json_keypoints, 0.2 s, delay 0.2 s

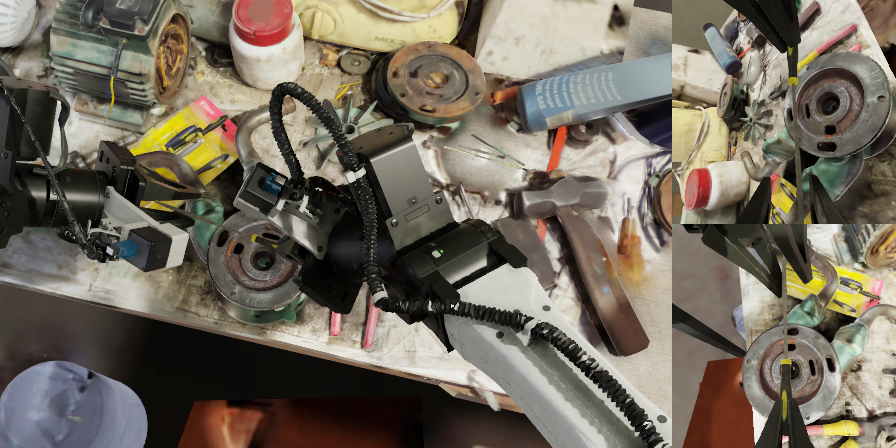R 295 57 147, 11 70 -71, 98 -17 -2, 5. L 318 173 139, 36 -73 -58, -77 13 -63, 27. Camera 72 -44 806, 37 9 -93, 23 -97 0
{"right": {"points": [282.1, -26.6, 231.7, 282.8, 59.4, 147.1, 307.0, 55.1, 146.6]}, "left": {"points": [274.9, 260.6, 208.4, 299.6, 175.8, 123.9, 335.6, 169.8, 153.5]}}

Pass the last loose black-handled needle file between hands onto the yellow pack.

{"right": {"points": [281.8, -26.8, 233.6, 285.8, 58.8, 149.1, 305.5, 55.2, 148.7]}, "left": {"points": [274.1, 261.2, 208.0, 309.1, 174.1, 132.5, 324.4, 171.6, 145.2]}}
